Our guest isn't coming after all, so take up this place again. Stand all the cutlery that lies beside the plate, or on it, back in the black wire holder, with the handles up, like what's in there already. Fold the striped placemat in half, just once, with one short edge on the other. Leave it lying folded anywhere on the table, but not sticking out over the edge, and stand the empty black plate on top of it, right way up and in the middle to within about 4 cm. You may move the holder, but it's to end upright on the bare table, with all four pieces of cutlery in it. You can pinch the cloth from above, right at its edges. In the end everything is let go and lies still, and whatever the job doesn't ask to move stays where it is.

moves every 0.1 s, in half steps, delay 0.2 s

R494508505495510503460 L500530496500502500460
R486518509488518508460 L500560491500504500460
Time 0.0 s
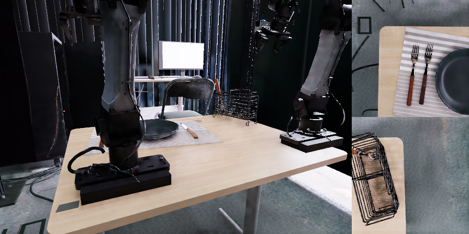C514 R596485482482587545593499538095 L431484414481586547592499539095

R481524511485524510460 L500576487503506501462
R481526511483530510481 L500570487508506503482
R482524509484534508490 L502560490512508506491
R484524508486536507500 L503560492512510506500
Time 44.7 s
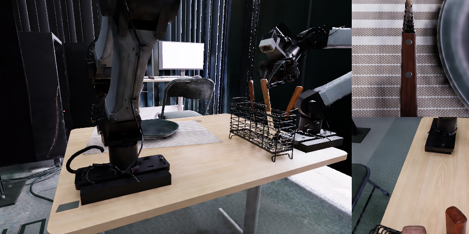C514 R559514390436549440437511577016 L446553408487581557597500523015

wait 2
R500498500501500502514
R500498500501500502512
R500498500500500500510
hold
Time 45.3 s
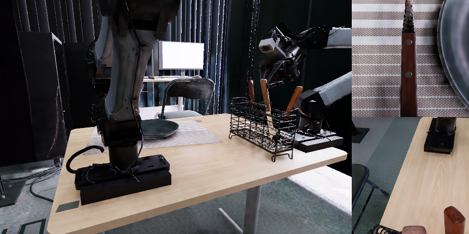C514 R558514391436548441437511577027 L446553408487581557597500523015

R504500500
R504500500
R507500501
R508500503
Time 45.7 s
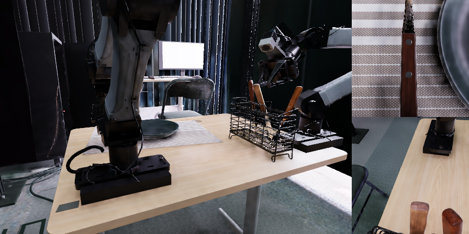C514 R558514391435548441437510577027 L446553408487581557597500523015

R524484518
R539468530
R529460544492504493500
R521468539482504482500
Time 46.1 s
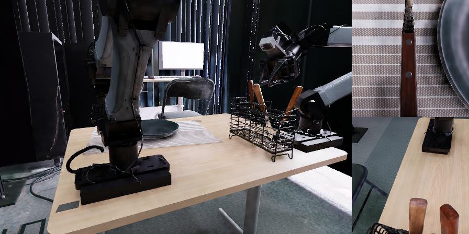C514 R559510395432549445440508580027 L446553408487581557597500523015

R500494533471508472500
R484508532466514470500
R471516532465520472500
R460516537465526472500
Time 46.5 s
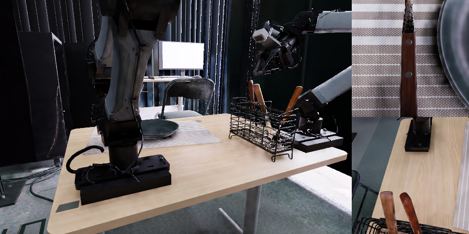C514 R558507404433552447449519584027 L446553408487581557597500523015

R450516544466532474500
R444518551467536476500
R442522556468540475500
R440526560468542475500
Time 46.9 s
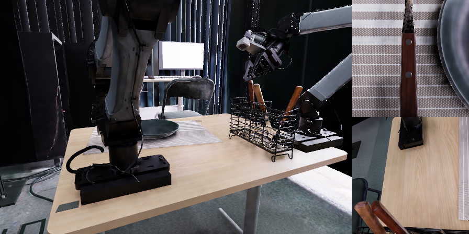C514 R551511410434553447464540585027 L446553408487581557597500523015

R444526555472538478500 L512472506496496491490
R451524552475536481500 L521446512493494481490
R458522547479532483500 L529428515491492476490
R458524547477534484500 L547434506485488467490
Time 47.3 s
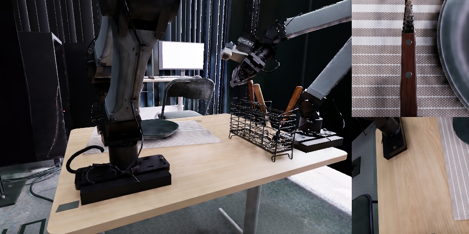C514 R543515417432555451485555582027 L446549409487581557597498524015

R455528550476536482500 L565452493474486459490
R461524545480532485500 L563472483472486460490
R463528544480532485500 L564472481470484459490
R461528545478532486500 L567470477470482459490
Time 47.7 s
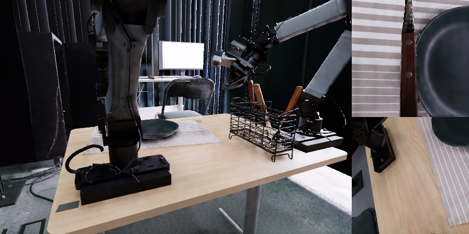C514 R537520423431557455503564577027 L452535415496584554595486527015

R466528540480530485500 L564470481471484463490
R466532540478530486500 L566464480472484465490
R466530540479532488500 L568464476468484464490
R465530539480530490500 L568464475469486466490
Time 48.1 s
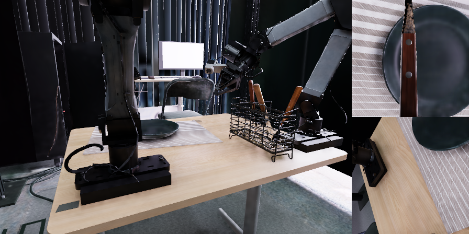C514 R532524428429558459518570569027 L460527416507588547590474535015

R467532538479530488500 L569460474469486466490
R469536537479530488500 L571460468468486464490
R471538536479530488500 L575456467468486464490
R471538536479530488500 L577454466468488464490
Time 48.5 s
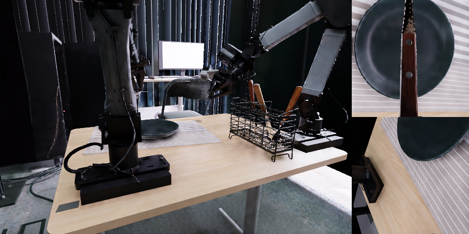C514 R527529433428559463531575559027 L470518416519590540584464541015

R472538535479530488500 L578452463468488464490
R472538535479530488500 L578452463466490465490
R481528529485524492500 L556470465472492473490
R481528531486524493500 L558472464469492473490
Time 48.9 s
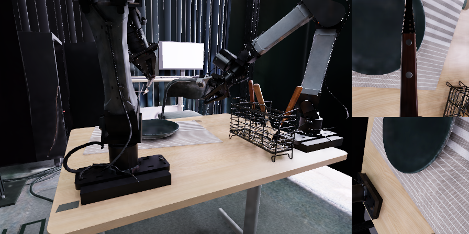C514 R522534437427560467543578546027 L481508416532589533575455548015

R480530532483526492500 L563468464468492471490
R477538535480528492500 L575454467469494468490
R479546539479530488500 L578448469468494464490
R478544542480532490500 L579450467467494463490
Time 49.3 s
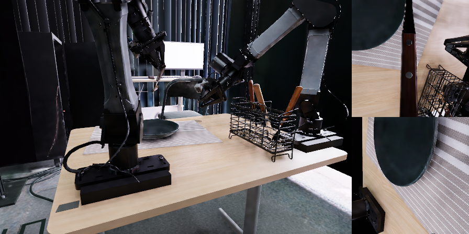C514 R520539440426561470551579534027 L490501414543586527568449553015

R479538543480530492500 L573456468466494465490
R484524536487524495500 L577458470461496465490
R491512528493516499500 L580456473461496465490
R496504520498510501500 L572464475463496469490
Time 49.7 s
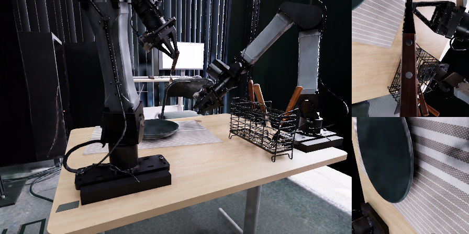C514 R517545444427562473559578519027 L501492413557580520558444559015

R499504516500506500500 L575466476460496468490
R501506515 L577464477456496468490
R502506513 L568468481460498472490
R502508510 L574472483456498472490
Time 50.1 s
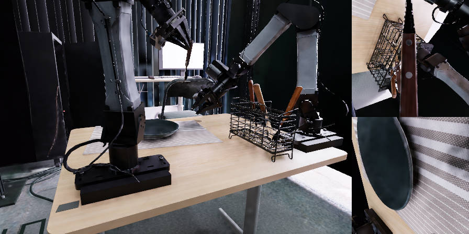C514 R516544445425562474559579517027 L512485413568572511549443566015

R503508505 L578472483451498472490
R501506502 L567478484458500476490
L574478487456500477490
L578478487453500476490
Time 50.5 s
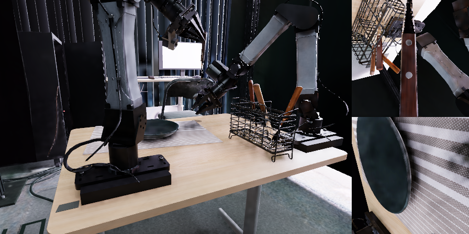C514 R516545446425562476560579516027 L523480413577564500542449575015

L567480488460502481490
L572486488455504479490
L578490487450504479490
L587510483446506479490
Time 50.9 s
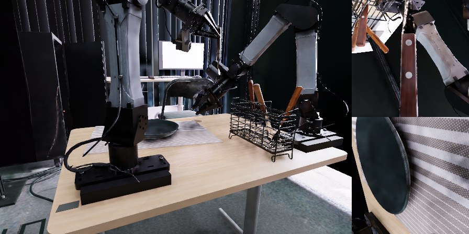C514 R516545446425562476560578516027 L533478413583555490538458583015

L587530483445508482490
L561532484456506487490
L535554490468504493490
L518570491480502496490
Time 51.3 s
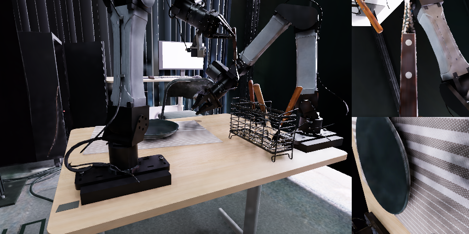C514 R516545446425562476560578516027 L545480412587545477537473589015

L508562489486502498490
L509560487492502497490
L514556487497504495490
L515562484496504495490
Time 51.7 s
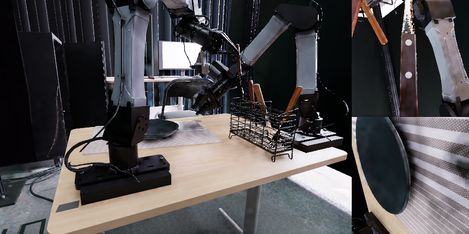C514 R516545446425562476560578516027 L546492413587543475537479591015

L516564486496504495490
L515556489497502495490
L515552489497502495490
L514544487496504497490
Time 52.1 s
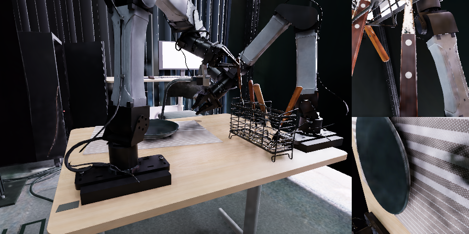C514 R516545446425562476560578516027 L548503413587543475537479591015

L512530488496504497490
L509528487495504498490
L507536486491502500490
L507538486490502502490
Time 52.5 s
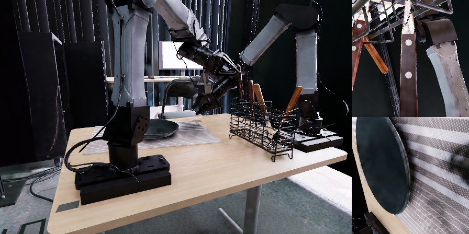C514 R516545446425562476560578516027 L549507414588541476536476590015

L507538486490502502490
L507536486490504502490
L506540484490504502490
L506540484490502502490
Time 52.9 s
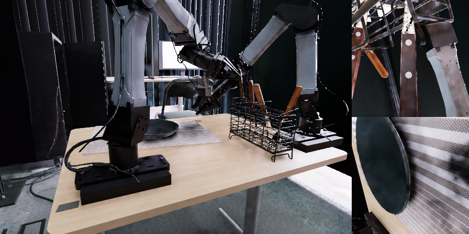C514 R516545446425562476560578516027 L550509414588541476536476590015

L503534483490502502490
L503528483490502502490
L503522483491504504490
L503522483489504505490
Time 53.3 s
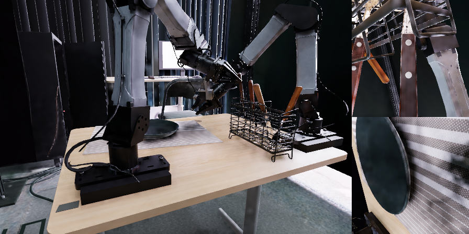C514 R516545446425562476560578516027 L550512414588540476536475590015

L503522483489504505490
L501520484489504505490
L501516484491502504490
L498510486493502503490
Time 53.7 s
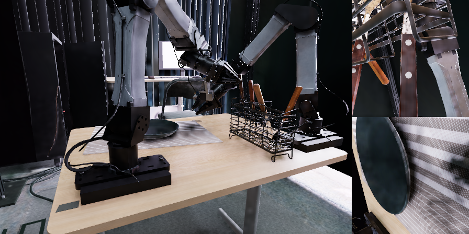C514 R516545446425562476560578516027 L551513414588541475537477590015

L498508490
L497504495
L497504495
L498502496
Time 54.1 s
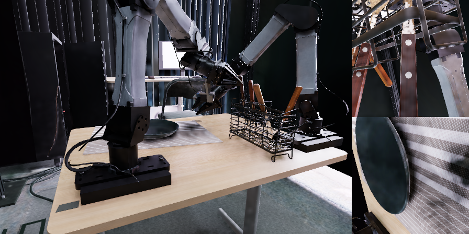C514 R516545446425562476560578516027 L551514412587541473538479590015

L498502496
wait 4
L499504498
L500506500
L500506500498498501518
L498506501498498501518
L499504503500498500515
L501496506
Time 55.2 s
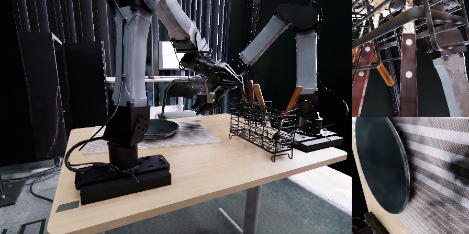C514 R516545446425562476560578516027 L550515411587541472538481591031

L504492509
L504492509
L500492509
L498490510
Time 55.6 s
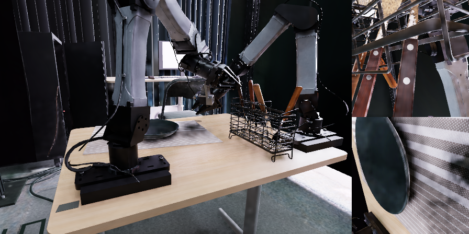C514 R516545446425562476560578516027 L550516411587541472538483591031

L474474515
L450458521
L454458520
L442456508510500502500
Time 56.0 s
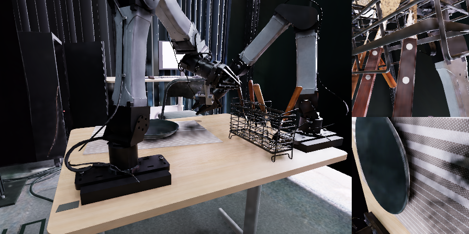C514 R516545446425562476560578516027 L548515412587541472537483591031

L434464487512502507500
L422458480516502510500
L408460479524502513500
L405468472528502518500
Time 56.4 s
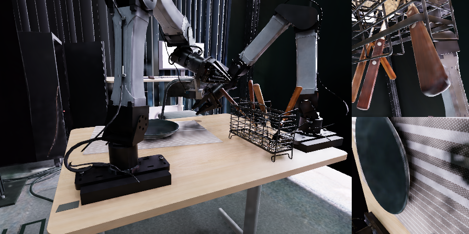C514 R516545446425562476560578516027 L539511414586544475536481591031

L401484465529504524500
L428492470520504519500
L428504470519508522500
L423516472521510525500
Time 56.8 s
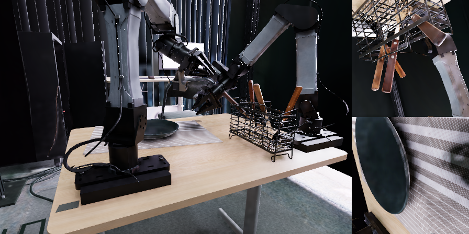C514 R516545446425562476560578516027 L525506412583553482537472589031

L410522474523510529500
L404528475523512531500
L403534477522516532500
L405540481520518533500
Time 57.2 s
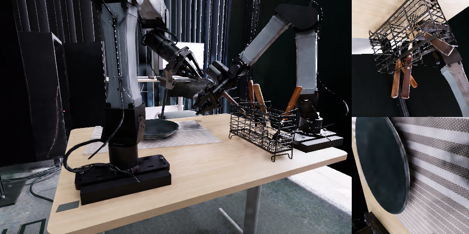C514 R516545446425562476560578516027 L514509410576563486542468585031

L405544485517520532500
L405546487517522532500
L405548492515524531500
L431538490509520524500
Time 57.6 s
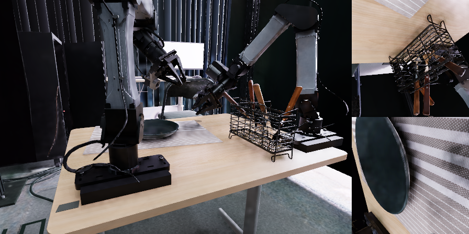C514 R516545446425562476560578516027 L501515411566574490550466580031

L432540492505522524500
L427542495505522524500
L413548499506524526500
L431536495503520521500
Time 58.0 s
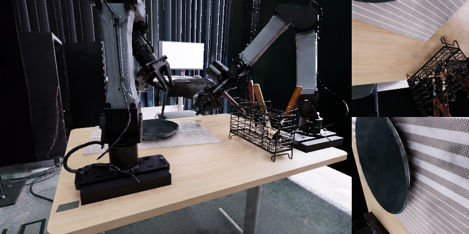C514 R516545446425562476560578516027 L490521412557581490559467574031

L431536495503522521500
L426538498503524521500
L412546502504524522500
L430536502504522518500
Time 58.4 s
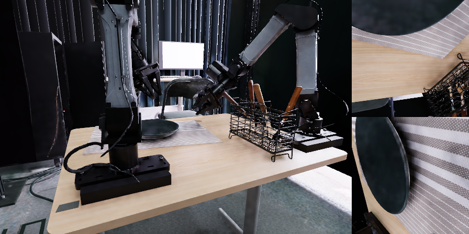C514 R516545446425562476560578516027 L480526413549586488567471568031

L429534505507524519500
L423536506507526519500
L409542508508526521500
L427532506506522517500
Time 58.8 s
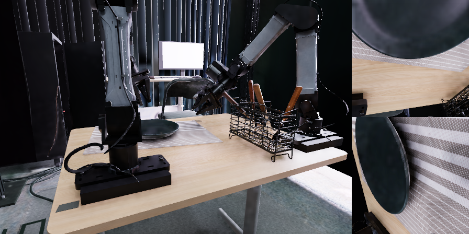C514 R516545446425562476560578516027 L470532414542590486574475562031

R492504497 L428528507509524518500
R484510494 L422528508509526520500
R475514494 L406534511510526522500
R478508495 L425528509509522518500
